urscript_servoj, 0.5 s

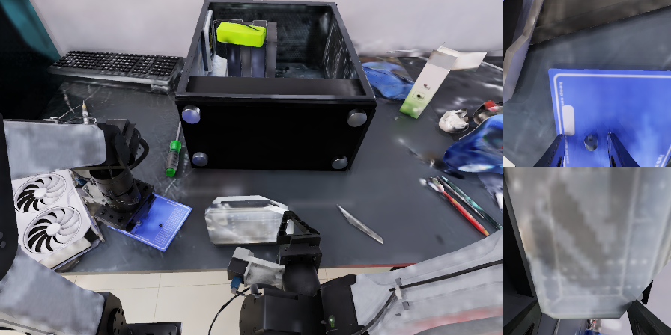R joints 88 72 13 -6 75 -25, 170 -69 85, 97 7 -24, 24 0 97, 79. L joints 1 89 45 -46 -3 -65, 234 245 16, 0 6 -100, 92 -40 -2, 41. Camera -67 10 564, 63 -3 -77, -3 -100 1
servoj([1.5275, 1.2568, 0.2337, -0.1035, 1.3038, -0.4380]) # right
rq_move(35) # right
servoj([0.0187, 1.5493, 0.7905, -0.8075, -0.0585, -1.1412]) # left
rq_move(142) # left

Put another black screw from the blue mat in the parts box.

rq_move(62) # right
servoj([0.0141, 1.5527, 0.7923, -0.8011, -0.0569, -1.1442]) # left
rq_move(171) # left
